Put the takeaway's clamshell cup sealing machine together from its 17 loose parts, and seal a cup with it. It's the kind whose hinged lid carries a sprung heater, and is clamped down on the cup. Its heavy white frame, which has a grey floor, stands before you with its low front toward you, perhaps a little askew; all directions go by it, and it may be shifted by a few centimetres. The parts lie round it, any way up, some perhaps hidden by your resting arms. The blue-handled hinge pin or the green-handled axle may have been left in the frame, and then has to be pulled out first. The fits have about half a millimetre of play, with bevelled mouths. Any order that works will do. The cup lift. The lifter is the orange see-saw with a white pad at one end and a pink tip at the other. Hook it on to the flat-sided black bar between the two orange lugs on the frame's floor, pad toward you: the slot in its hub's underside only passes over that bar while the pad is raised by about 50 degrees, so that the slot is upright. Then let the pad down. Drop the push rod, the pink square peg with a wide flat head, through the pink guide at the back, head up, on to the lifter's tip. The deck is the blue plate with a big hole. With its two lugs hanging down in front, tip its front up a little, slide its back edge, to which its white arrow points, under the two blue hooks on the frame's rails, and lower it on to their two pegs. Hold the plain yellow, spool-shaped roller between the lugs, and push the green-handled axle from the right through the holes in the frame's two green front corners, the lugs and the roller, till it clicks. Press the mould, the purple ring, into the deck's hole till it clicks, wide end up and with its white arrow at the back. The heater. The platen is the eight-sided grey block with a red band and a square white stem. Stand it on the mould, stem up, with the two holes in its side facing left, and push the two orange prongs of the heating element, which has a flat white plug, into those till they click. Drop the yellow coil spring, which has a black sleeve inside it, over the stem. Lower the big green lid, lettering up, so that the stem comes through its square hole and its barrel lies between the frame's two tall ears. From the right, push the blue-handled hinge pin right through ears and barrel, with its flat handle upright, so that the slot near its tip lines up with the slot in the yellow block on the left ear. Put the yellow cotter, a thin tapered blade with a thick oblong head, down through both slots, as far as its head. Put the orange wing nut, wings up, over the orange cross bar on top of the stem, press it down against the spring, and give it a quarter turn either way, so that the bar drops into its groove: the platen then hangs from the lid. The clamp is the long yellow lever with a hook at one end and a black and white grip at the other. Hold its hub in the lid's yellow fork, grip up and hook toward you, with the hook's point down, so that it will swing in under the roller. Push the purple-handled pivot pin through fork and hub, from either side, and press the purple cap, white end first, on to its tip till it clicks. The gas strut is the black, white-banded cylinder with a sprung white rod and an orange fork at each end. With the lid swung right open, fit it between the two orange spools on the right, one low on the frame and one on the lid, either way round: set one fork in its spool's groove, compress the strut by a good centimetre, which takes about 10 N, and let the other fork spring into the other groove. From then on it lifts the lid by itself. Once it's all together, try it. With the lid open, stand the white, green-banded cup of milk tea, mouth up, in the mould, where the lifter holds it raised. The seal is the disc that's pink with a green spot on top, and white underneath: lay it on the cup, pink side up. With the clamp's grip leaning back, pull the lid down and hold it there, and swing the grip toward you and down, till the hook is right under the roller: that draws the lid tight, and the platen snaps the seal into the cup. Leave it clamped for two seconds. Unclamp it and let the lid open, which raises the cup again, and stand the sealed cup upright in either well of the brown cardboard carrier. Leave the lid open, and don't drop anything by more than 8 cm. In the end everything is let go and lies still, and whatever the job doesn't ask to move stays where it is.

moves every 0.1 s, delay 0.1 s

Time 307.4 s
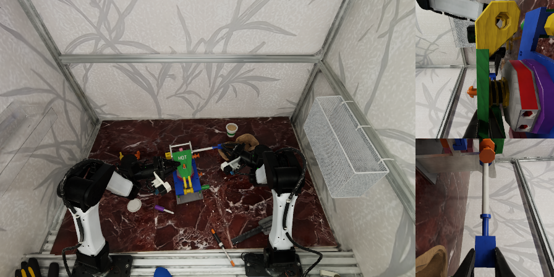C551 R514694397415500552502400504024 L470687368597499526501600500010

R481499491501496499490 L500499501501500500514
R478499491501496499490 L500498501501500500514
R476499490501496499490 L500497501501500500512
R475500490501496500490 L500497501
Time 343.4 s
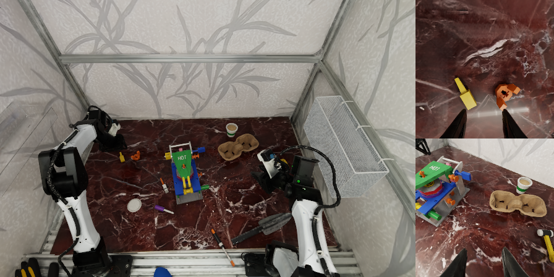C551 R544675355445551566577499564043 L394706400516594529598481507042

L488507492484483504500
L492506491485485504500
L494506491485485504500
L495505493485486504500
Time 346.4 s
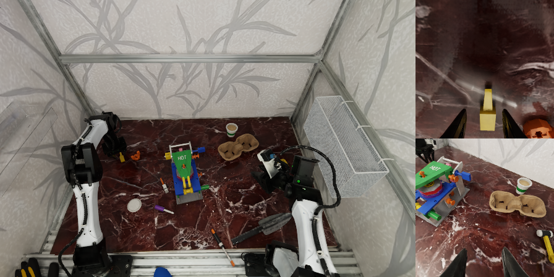C551 R544674355445551566577499564043 L388721398500600498588501547042

L503502502
L503502500
L503501500
L503501500
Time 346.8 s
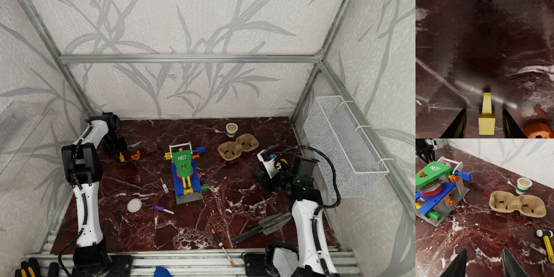C551 R544674355445551566577499564043 L388722399499600499588501547042

L502500500
L502499500
L502498500
L502497501
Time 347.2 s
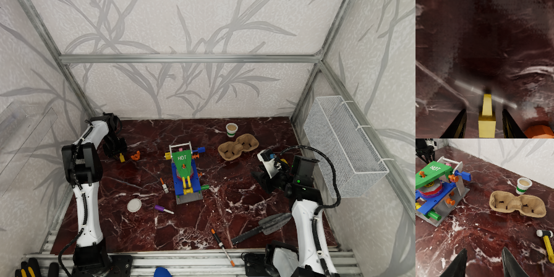C551 R544674355445551566577499564043 L388723399499600498588501547042

L501497501
L501497501
L501497501
L501497501
L501497500
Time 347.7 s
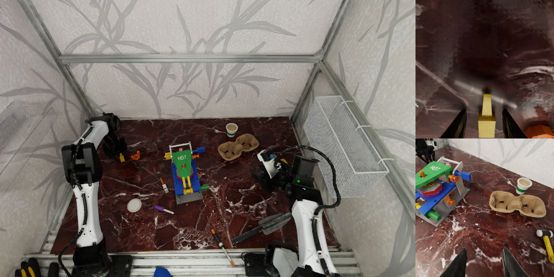C551 R544674355445551566577499564043 L388723399500600499588501547042

L501497500
L500497500
L500497500
L499497500
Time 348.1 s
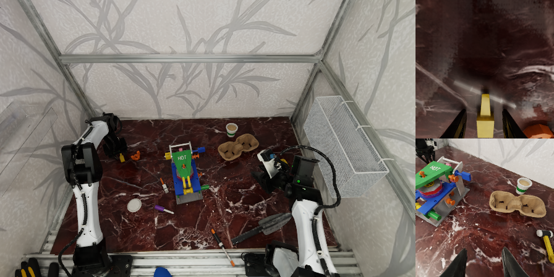C551 R544674355445551566577499564043 L389723399500600499588500547042

L499497500
L499497500
L499497500
L499497500
L499497500
L499497501
L499498501
L500498501
L500498501
L500498501
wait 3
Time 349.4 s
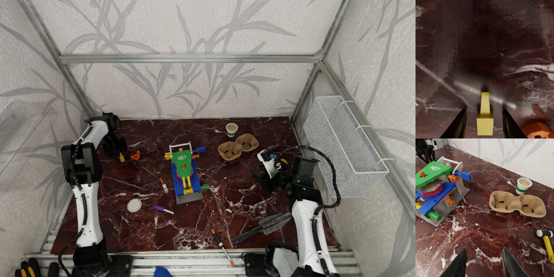C551 R544674355445551566577499564043 L389722399500600500588500547042

L500500501500501500460
L500500501500501500460
L500500501500501500481
L500501501500500500484
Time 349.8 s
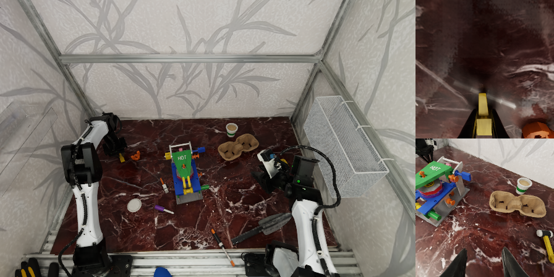C551 R544674355445550566577499564043 L389722399500600500588500547017

L500501501500500500484
L500501500500500500484
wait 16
R486502494 L500494499
R473504487 L500486499
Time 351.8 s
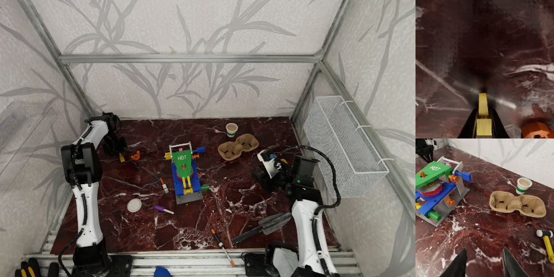C551 R544674355445550567576499564043 L389722399500600500588500547017

R468507484500500501500 L500482500
R469512485500503502500 L503475498
R472514489501504503500 L506471494
R469514489502504503500 L509468489
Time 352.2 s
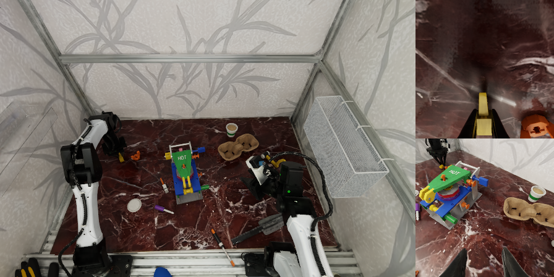C551 R532674348440547564572497570043 L389720398501600498588500547017

R482510496502506502500 L508473490
R482507499503507503500 L513479483498498497490
R479508499504507503500 L519486474494496493490
R470510493506505503500 L525489464490495490490
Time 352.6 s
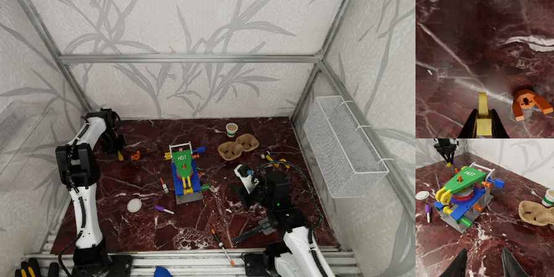C551 R522677342436544563569497572043 L392712394501600498588500547017

R481505498505507503500 L521489472493496492490
R484502502506509504500 L523487474493495491490
R481501503507510504500 L525487472492494490490
R470505496508506505500 L530488465490494488490
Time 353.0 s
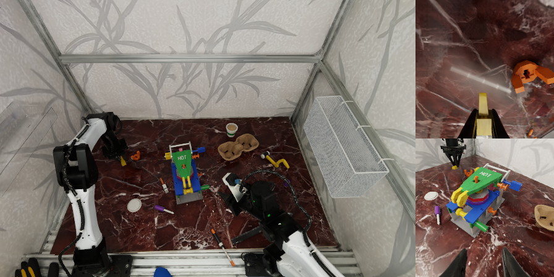C551 R513680338434542563568496574043 L398710386508599491587497549017

R481503501507507504500 L524490472492495491490
R483501505507510505500 L526489472491495490490
R479498504509510506500 L528489471491494489490
R468501497509506507500 L532489464488493488490
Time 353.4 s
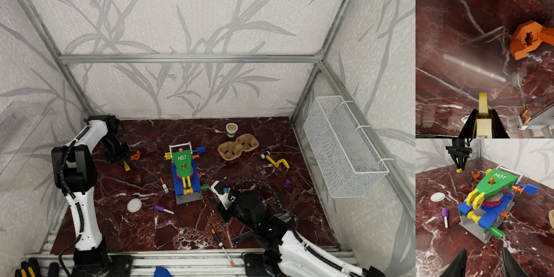C551 R502683333432538562565494575043 L406708377519597483585493553017

R479500501507507506500 L526490471490495490490
R480495505508509508500 L528489473491494490490
R475491502509508510500 L530489471490494489490
R466494496510505511500 L535489464487493487490
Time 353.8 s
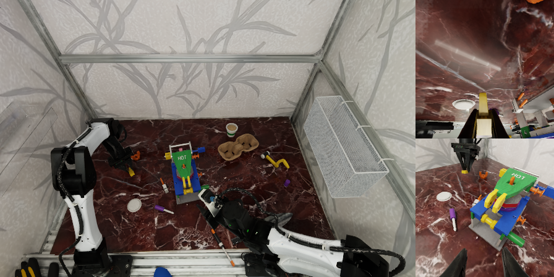C551 R492688329430536562564491576043 L414706368529593475582490557017

R477496500508506509500 L528489473490494490490
R478491502509506511500 L529489473489494489490
R474485502510506514500 L531489471489493489490
R465491497510504512500 L536489465486493487490
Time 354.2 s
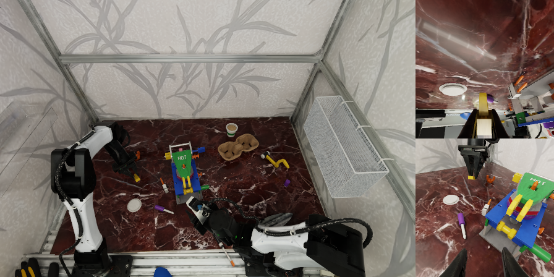C551 R482692326429532563562487577043 L422705360538587469578487561017

R474488500508504511500 L529489473489494490490
R475476505509504514500 L530488475489494489490
R476474508510504515500 L532488473488493488490
R472484506510503512500 L538488467486492487490
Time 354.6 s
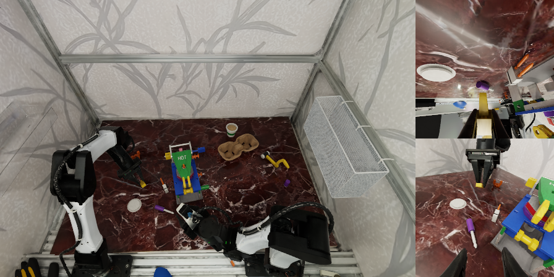C551 R474695323427528563561486578043 L430703353546581464576485564017

R480488505508503509500 L531489475488494489490
R490484505506503509500 L532489478489493489490
R498480505504504509500 L532489480489492489490
R500484505503504507500 L533490477488492489490
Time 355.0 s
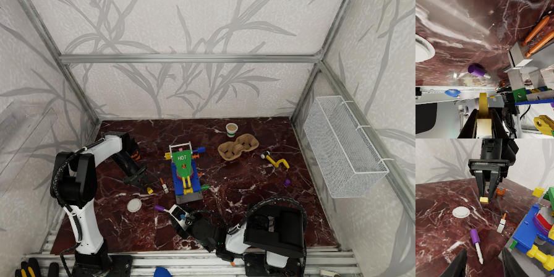C551 R466695324425520563561485578043 L440702344555572458572485568017

R501488505503504505500 L531489481489493489490
R501490504502504504500 L522491489492494491490
R501492504502503503500 L519492492494494493490
R500496502501502502500 L517493493495495495490
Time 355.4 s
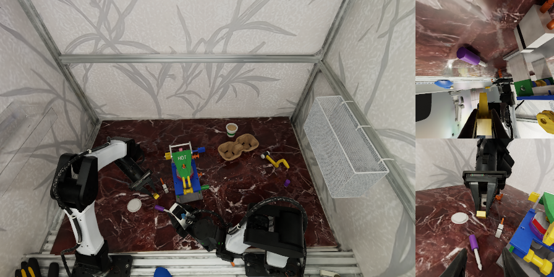C551 R466692324425516565563486576043 L447701338562564454568485571017

L518492491495496496490
L516493493496496497490
R500502499 L514494494496496497490
R500503499 L512494494495496497490
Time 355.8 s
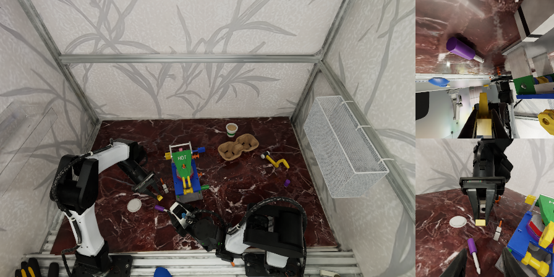C551 R466691325426514566565486575043 L451700336563562454568484572017

R500502499 L512494494495496497490
R500502500 L512495494495496497490
R500502500 L511495495496497497490
R500502500 L508495497496497497490
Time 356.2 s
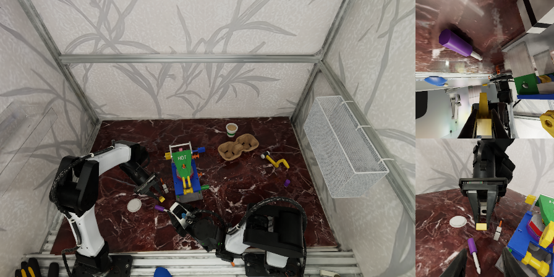C551 R466691325426514566565486575043 L454700335564562454567484573017

R500502500 L506495498496497497490
R500502500 L505495498496497498490
R500502500 L504495498496497498490
R500502500 L504495498496497498490
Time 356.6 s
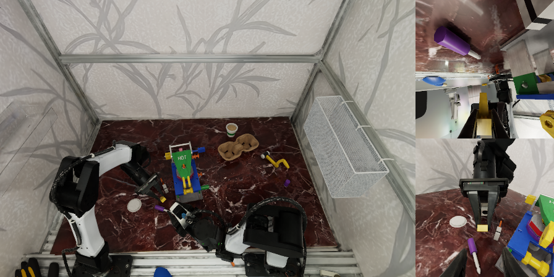C551 R466691325426514566565486575043 L454699335565561455567484573017

R500502500 L503496498497498498490
R500502500 L502497498497498499490
R501502500 L501498498
L500498498
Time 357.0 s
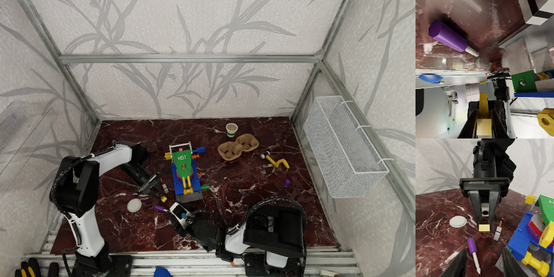C551 R466691325426514566565486575043 L455699335567559455564484575017

L500499498
L500499498
hold
hold
